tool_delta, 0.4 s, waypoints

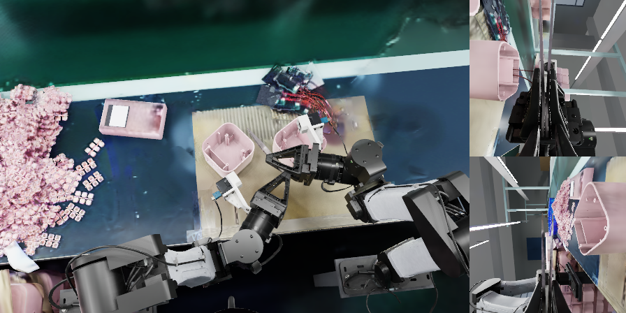R 78 808 259, -99 4 16, 4 100 -2, 10. L 103 802 215, 51 3 86, -4 -100 5, 18. Camera 958, 0 95 31, 100 0 0

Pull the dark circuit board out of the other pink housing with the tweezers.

R500498499500500499498 L500500500500500500488
